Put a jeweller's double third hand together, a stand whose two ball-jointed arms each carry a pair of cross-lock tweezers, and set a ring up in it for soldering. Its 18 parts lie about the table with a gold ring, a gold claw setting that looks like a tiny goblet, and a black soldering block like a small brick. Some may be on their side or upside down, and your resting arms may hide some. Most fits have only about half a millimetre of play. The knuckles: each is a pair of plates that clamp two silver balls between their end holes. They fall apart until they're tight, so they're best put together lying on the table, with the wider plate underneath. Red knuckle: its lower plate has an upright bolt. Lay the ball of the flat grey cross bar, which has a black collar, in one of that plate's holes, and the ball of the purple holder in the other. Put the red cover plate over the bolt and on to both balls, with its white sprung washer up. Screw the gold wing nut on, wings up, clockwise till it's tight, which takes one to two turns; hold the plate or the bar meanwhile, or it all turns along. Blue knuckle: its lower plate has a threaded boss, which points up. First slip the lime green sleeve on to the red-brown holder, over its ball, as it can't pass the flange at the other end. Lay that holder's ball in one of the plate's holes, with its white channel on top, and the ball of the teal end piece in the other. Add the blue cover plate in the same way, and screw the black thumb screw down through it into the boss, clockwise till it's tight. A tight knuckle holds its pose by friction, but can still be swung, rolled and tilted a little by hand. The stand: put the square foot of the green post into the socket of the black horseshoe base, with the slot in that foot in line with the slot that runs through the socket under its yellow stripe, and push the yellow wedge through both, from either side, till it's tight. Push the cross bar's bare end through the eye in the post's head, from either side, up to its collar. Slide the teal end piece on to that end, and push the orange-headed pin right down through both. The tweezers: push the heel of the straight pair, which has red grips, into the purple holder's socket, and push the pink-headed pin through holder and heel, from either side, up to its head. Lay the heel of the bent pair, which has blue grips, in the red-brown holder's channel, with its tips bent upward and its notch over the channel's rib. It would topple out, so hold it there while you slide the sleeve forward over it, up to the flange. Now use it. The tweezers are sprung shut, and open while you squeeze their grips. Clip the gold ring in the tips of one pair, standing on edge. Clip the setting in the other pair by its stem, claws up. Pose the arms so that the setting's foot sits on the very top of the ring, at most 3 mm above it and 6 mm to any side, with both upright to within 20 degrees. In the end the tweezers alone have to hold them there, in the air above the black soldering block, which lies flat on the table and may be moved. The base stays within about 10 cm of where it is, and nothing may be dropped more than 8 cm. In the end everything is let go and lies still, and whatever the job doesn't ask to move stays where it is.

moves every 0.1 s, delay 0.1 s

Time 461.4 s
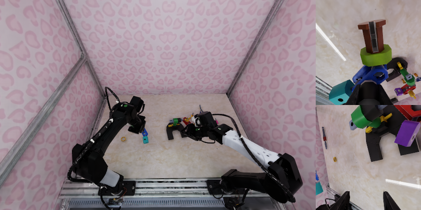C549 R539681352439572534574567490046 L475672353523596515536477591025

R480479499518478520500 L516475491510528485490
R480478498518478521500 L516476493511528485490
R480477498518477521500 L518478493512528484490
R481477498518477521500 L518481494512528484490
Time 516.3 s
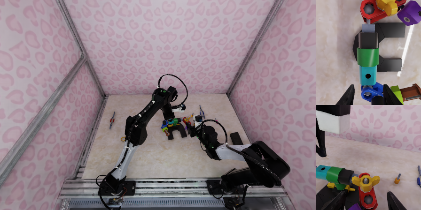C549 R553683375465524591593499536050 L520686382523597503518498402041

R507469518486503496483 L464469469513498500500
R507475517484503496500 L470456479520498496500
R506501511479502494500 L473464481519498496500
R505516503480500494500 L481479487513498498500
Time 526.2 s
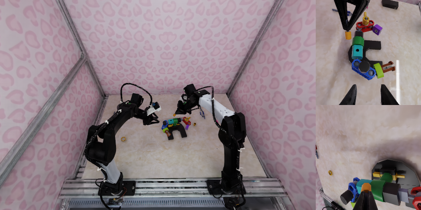C549 R530681391446583514583555492005 L500673373580559508519487403035

R469457475494498520496 L509484511500504484500
R473461477495498517496 L507486508500504486500
R477465481497498516496 L506487507500503488500
R480468483498498514496 L505489506500503490500
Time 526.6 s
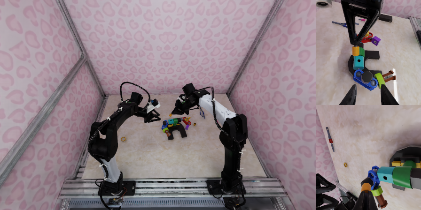C549 R523674386436577509576564488005 L502670376587549504514483402035

R484472487500498512496 L505489507500502489500
R486473492502498510496 L505489508500502489500
R487475494503497509496 L504490509500502488500
R488476495503497509496 L504490509499503488500
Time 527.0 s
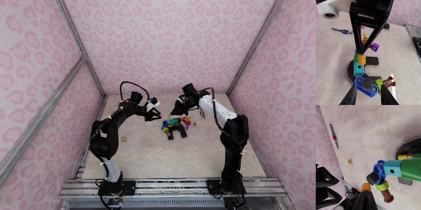C549 R521673383434575506573566485005 L504669378591541503512480403035

R488476495503497509496 L504490509499503488500
R488476495503497508496 L504489508500503489500
R490478497504498507496 L503490505501502492500
R493483499504498506496 L502491504502502494500
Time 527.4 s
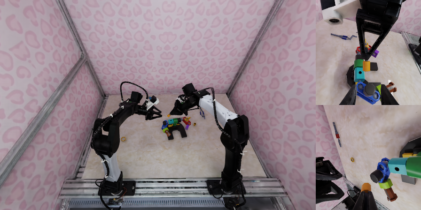C549 R520670382431572505571569486005 L505668380594534500509477403035

R496489501503499504496 L501493503502501496500
R499497502 L500495502502501497500
R500502502 L500496502502501497500
R501503502 L499497501502501497500
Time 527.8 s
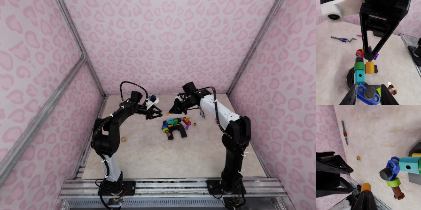C549 R518666382428569507568573489005 L505666380595532500508477403035

R501503501 L499498501
R501503501
R501503501
R501503501 L500502499
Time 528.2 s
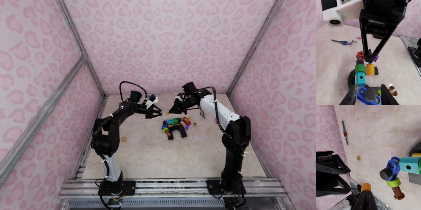C549 R518666382428569507568573489005 L505665381596529500507479403035

R501503501 L500503499
R501503501 L500503499
R501503501 L500503499
R501503501 L500503499
R500503501 L500503499
R500503501 L500502499
R500503501
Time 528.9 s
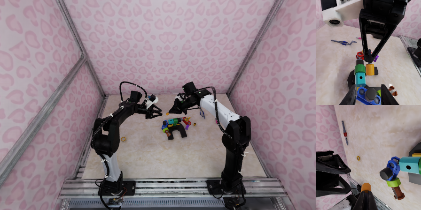C549 R518666382428569507568573489005 L505665381596529500507479403035

R501503501
R500503501
R500502501 L509502499
R500502500 L516504498
R500502501 L520504498
L517501500
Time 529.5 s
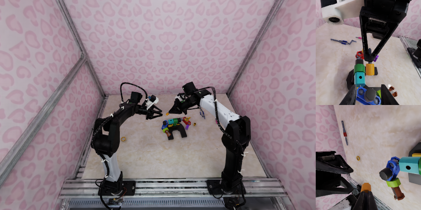C549 R518666382428569507568573489005 L506667380596528500507476403035

L515499502502499502500
L512499504503498502500
L513501503502498502500
L513502503
